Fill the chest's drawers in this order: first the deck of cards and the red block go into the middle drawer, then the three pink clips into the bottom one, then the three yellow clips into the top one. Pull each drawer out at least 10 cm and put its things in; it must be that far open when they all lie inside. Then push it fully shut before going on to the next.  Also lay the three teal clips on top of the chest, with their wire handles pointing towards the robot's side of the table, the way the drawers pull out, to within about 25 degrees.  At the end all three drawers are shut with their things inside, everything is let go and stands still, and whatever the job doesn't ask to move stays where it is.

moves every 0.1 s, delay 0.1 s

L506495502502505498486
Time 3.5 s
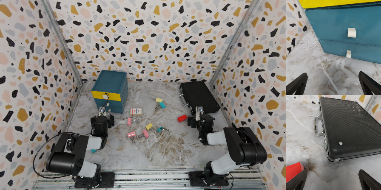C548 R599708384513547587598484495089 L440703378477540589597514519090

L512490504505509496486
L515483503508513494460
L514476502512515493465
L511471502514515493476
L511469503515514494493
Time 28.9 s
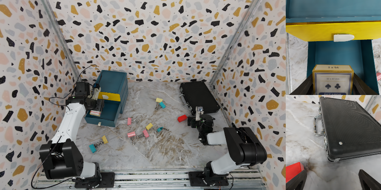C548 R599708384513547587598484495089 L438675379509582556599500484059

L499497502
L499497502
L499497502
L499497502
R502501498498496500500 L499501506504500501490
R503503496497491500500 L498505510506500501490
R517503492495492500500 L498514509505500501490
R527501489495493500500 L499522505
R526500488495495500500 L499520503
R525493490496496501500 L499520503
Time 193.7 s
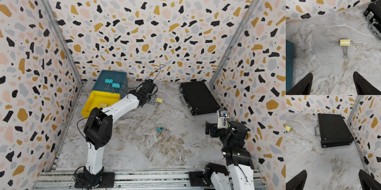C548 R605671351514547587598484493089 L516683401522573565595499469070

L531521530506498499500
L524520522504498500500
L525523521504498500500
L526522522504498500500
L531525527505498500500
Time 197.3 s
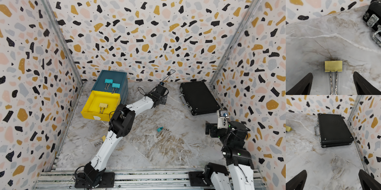C548 R605671351514547587598484493089 L537705421524567570595499468071

L502507501
L502501501
L502497501
L502497501
L502498500
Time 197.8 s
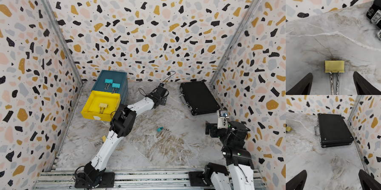C548 R605671351514547587598484493089 L537707421523567570595500469071

L502498500
L502498500
L504504503
L505510506
L506521509
L505532510
L504532510
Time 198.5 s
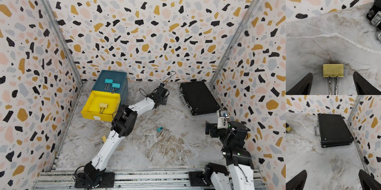C548 R605671351514547587598484493089 L539711424523567571595500469071

L503528510
L501518509
L501510509500500498500
L501507507
L502507506
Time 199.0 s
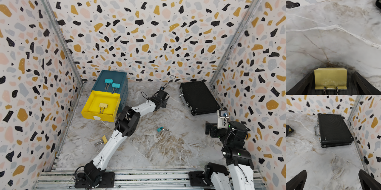C548 R605671351514547587598484493089 L541720426522567571595501469071

L500507503
L499506502
R494501502500494498500 L499504501499501499460
R487502503499489497500 L498504501499501499460
R479505505498483495493 L498504501499501499460
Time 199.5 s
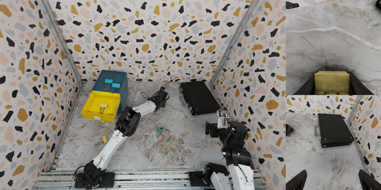C548 R604670351512547588598483496089 L541721427523567571595500469048

R473508508496479495493 L498505501499501499460
R467511510495475494490 L498505500499501500460
R465511510494473494493 L498505500498501500460
R464509510495472493490 L498505500
R464506510496472493493 L498505500
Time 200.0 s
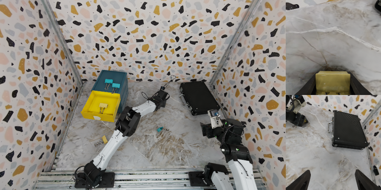C548 R594676354492555583595478524073 L541721427523566571595500469048

R463502510497472494491 L495499498497500501490
R463500510498472494494 L492493496496499502490
R466499509499474495491 L490478495497497501490
R469499508499476496493 L488464494499496500490
R473498507500478496500 L487452493501494499490
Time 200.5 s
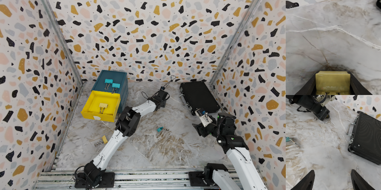C548 R583681357472563572581476553058 L540721426521568570595501470048

R474498506500479497493 L480444486501493498490
R474498505500480497494 L474443479501491498490
R474499505499480497500 L469447473500490499490
R480497503500485498500 L476460481501492499490
R481499502499485499494 L477466479500492499490
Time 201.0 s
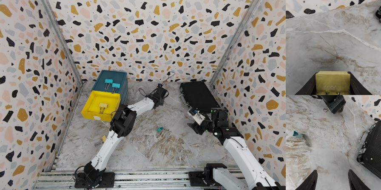C548 R575683359460568561567476570052 L533706420515568572598501478048

R479499501498484499494 L475469475499492500490
R475502502497481498500 L471467468498491500490
R480502499497485499500 L477466476500492499490
R481503497497485499500 L477462476501492499490
R480503497496484499500 L474464475501491499490
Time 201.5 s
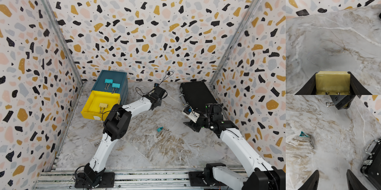C548 R569685361454571553554475580047 L526698413509568573599502486048

R476505498494481498500 L468466468499490501490
R481504497495485499500 L474471474499492501490
R481504495495485499500 L473469474499492500490
R480504494494484499500 L471470472499491500490
R476505496493481499500 L465470466498490501490
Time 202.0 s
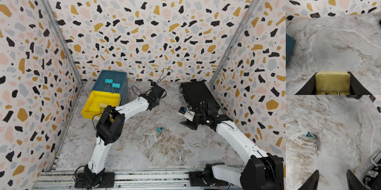C548 R563687363449575542539477589047 L518689405503569573600502494048

R481505495494485500500 L472473472499492501490
R482505493494485499500 L470472472499491501490
R481505492493484499500 L467474471499490501490
R477505494493481499500 L461474467498489502490
R482505493493485500500 L468478473499491502490
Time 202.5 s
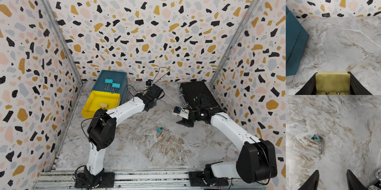C548 R557688365446579529522480595047 L510680396496569572600502503048

R483506491492485499500 L466476474499490502490
R482506490492484499500 L462478472499488502490
R478506492491482499500 L456477469498487502490
R483506490492486500500 L463481473499489502490
R484506489491485499500 L461480475499488502490
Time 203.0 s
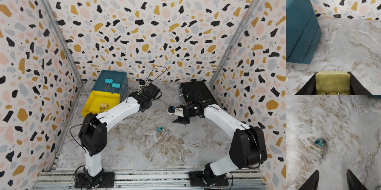C548 R551691367445582517505484598047 L501670389489568572599501514048

R483506488491484499500 L456482474498487503490
R479506491490482499500 L450481472498485503490
R484506488491486500500 L459483476498488503490
R485506488490486499500 L456481476499487503490
R483505488490485499500 L453482476499486503490
